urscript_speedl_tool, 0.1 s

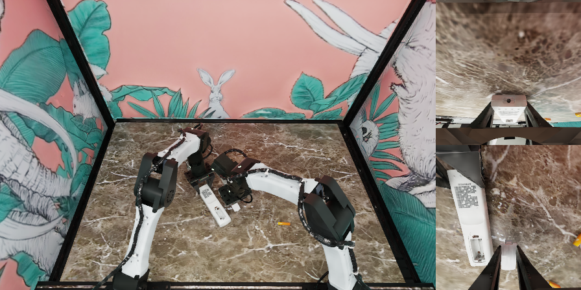R 55 829 417, -9 98 17, 88 -1 47, 24. L -51 864 476, 19 93 -33, 85 2 52, 48. Camera 881, 0 78 63, 100 0 0

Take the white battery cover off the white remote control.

speedl(in_tool([-0.006, 0.014, 0.075, 0.00, 0.00, 0.00]), a=5) # right
rq_move(202) # right
speedl(in_tool([0.003, -0.004, -0.003, 0.00, 0.00, 0.00]), a=5) # left
rq_move(171) # left
